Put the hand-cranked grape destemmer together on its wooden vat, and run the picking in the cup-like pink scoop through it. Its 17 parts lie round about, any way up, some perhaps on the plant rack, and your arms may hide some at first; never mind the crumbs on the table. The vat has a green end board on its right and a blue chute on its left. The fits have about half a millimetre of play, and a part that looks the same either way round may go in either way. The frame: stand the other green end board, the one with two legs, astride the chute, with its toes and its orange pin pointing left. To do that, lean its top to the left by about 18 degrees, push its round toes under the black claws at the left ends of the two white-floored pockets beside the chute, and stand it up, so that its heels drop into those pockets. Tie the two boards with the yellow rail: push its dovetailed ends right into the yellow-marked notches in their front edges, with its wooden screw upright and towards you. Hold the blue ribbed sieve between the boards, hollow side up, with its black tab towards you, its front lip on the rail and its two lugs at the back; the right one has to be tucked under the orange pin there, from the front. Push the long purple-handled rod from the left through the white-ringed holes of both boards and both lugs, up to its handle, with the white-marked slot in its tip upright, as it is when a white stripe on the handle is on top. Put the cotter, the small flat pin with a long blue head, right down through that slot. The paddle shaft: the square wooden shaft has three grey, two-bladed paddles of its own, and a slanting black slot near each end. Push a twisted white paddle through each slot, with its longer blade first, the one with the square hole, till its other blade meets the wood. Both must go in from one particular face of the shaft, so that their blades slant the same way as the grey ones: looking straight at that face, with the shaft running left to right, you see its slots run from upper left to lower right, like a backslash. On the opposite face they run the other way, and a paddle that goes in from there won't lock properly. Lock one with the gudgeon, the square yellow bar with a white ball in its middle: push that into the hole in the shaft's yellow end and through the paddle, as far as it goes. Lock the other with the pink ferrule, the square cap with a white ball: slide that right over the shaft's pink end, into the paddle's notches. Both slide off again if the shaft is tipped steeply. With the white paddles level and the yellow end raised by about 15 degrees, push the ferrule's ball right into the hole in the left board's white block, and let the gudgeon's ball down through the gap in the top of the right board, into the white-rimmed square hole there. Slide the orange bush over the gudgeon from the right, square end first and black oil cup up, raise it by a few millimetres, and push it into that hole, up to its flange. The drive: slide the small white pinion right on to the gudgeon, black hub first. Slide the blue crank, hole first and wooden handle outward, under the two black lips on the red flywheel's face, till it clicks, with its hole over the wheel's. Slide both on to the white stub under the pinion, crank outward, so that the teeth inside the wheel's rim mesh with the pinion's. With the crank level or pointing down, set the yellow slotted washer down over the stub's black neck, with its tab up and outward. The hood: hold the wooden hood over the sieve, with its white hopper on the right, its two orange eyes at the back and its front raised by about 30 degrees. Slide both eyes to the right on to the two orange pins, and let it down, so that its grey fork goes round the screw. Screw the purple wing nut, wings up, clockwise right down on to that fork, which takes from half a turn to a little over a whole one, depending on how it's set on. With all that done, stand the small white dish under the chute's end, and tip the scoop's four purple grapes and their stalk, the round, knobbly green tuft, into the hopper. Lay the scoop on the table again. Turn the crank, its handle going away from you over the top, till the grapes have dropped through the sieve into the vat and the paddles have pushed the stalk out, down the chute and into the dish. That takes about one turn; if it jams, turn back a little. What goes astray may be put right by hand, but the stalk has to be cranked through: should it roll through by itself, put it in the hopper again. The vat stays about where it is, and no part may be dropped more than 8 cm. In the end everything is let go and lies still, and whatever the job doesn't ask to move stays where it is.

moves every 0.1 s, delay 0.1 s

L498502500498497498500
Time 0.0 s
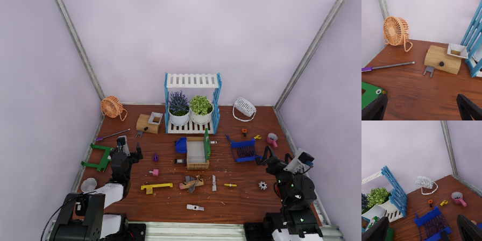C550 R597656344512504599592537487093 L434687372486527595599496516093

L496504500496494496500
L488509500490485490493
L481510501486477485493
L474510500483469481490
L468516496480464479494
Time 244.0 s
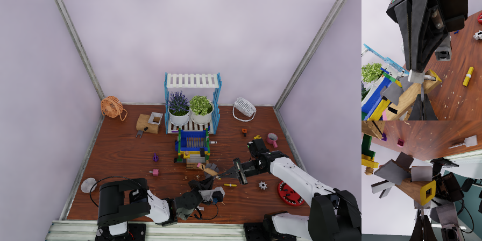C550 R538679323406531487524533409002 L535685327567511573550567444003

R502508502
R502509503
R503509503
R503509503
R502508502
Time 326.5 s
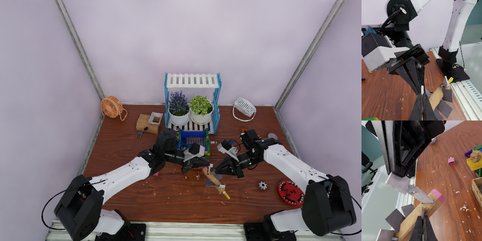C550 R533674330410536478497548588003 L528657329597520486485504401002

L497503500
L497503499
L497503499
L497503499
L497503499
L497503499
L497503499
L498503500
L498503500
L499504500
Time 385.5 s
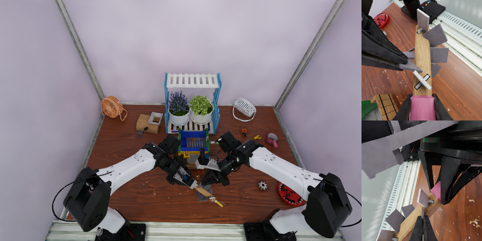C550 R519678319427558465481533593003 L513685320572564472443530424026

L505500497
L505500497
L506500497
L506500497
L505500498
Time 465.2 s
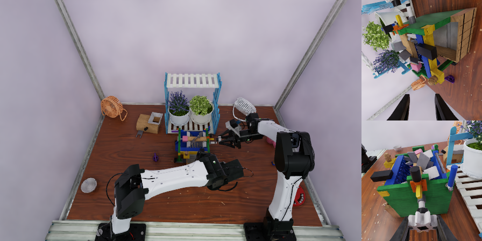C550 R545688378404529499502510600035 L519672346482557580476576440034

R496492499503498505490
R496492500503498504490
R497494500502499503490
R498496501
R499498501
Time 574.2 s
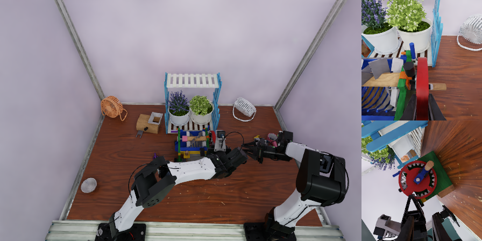C550 R572690365410527535507588452025 L539682372494540591600503505015

L502500502
L502500502
L502500502
L502500501
L502500501
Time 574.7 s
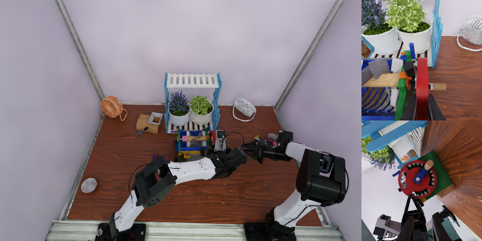C550 R572690365410527535507588452025 L539682372494539592600503505015

hold
hold
L500500501
L499500501
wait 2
L499500500499500499514
L499500500499500499508
L499500500499500499507
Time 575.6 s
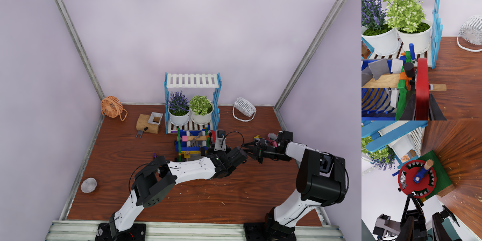C550 R572690365410527535507588452025 L538681373493538592600503506021

L502504494497502500500
L504505490497503501500
L503506491497503501500
L502506492497502501500
L502505493497502501500
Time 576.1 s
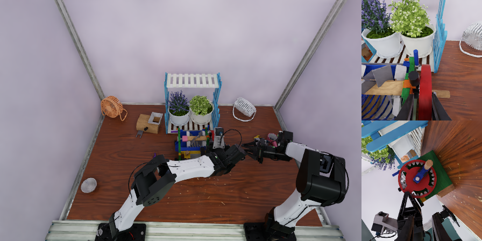C550 R572690365410527535507588452025 L537680375492537592600501508024

L501504495497502501500
L500503498
hold
hold
hold
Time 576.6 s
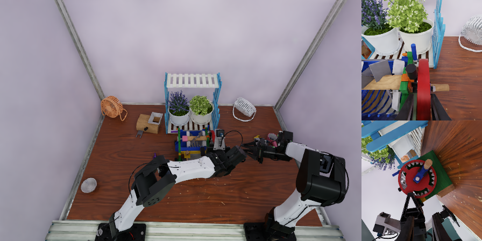C550 R572690365410527535507588452025 L538682373493540591600504506024

hold
hold
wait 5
R503502503500501496500 L502498496
R505504506499502493500 L503496492
R512509513496507483500 L503492483
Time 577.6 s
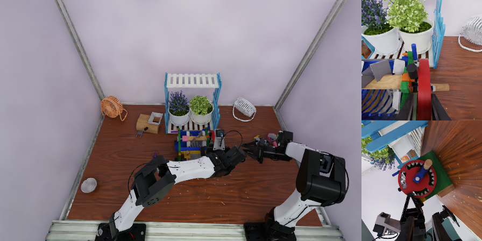C550 R572690365410527535508587452025 L538682373493540591600503506024

R518512521494511474500 L504487473
R525514528492514465500 L502481465
R529515533492516460500 L500477461
R532519534490518458500 L497479469502497500500
R536522532488520457500 L495481479503496500500
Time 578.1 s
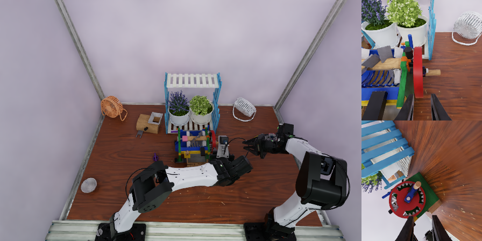C550 R577694371425553540527579445025 L540679362496542591600503503024

R538523530488522457500 L494487491503496501500
R541524530487523456500 L494490498503496501500
R543529528486524456500 L495491502503496501500
R545529527486524455500 L497491502503497501500
R547526525487524455500 L498490503503497501500
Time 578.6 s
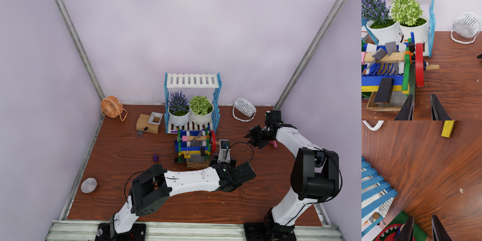C550 R587700384473587541550549428025 L540677356496542591600503503024

R547521524488524454500 L498491503503498501500
R546518521489523455500 L499494502503498501500
R545515518490522457500
R539510511492518464500
R534506505494515471500
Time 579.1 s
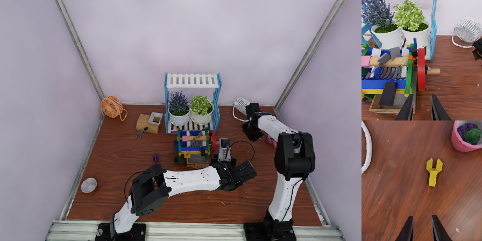C550 R597709395525593528548514413025 L540674356494539592600503506024

R526500499496511480500 L501503501
R518497497498507486500 L501504500
R513497497499505490500 L501504500
R510499498499504492500 L501504500
R508499499499503493500 L501504500
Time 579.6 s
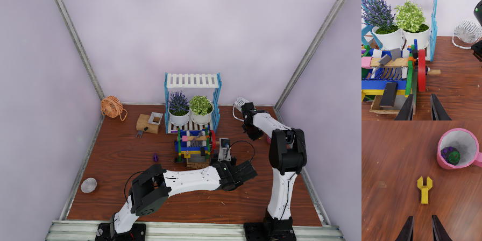C550 R602709396541589522542503409025 L539673357493539592600503506024

R507499500500503493500 L501504500
R506500500500502494500 L501503500
R504501500500501496500 L501503500
R503501500 L501503500
L501503500
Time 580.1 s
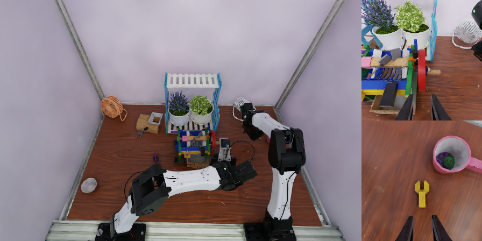C550 R604709396546586521540500408025 L539673357493539592600503506024

L501503500
L501502500
hold
hold
hold
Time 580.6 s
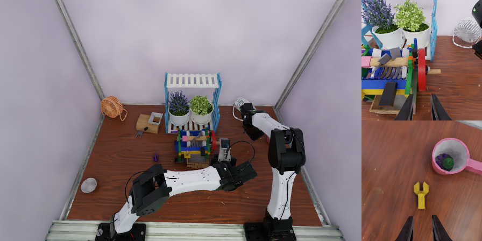C550 R605709396547586521540500408025 L540674357493539592600503506024

R501503501
R503505502
R505507502
R506509501499501501500
R505508501
R506508501
R506507502
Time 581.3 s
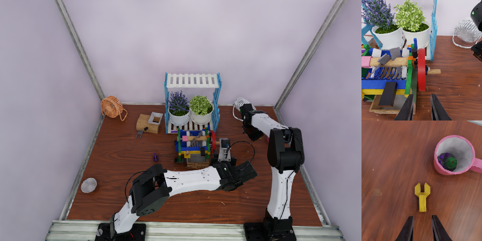C550 R605711396547586521540500408025 L540674357493539592600503506024

R506507503
R506507504
R505507502
R505508502
R505509501
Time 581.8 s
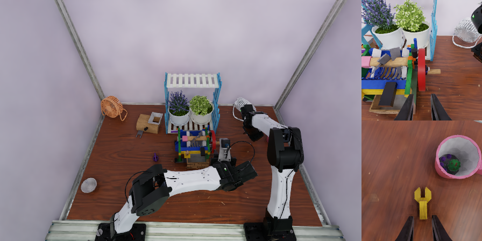C550 R606713397548586520539500408025 L540674357493539592600503506024

R506509501
R505509500
R505509499
R503507498
R502506497
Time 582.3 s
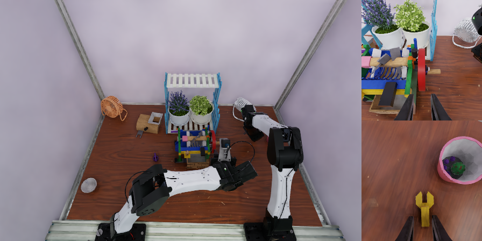C550 R608715399548585521539501408025 L540674357493539592600503506024

R502506497
R502506496
R502506496
R501505496
R500504497
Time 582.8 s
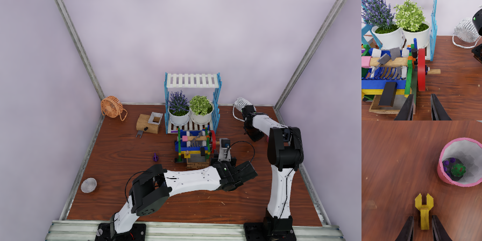C550 R609716398548585521539501408025 L540674357493539592600503506024

R498503499
R498502499
hold
hold
hold
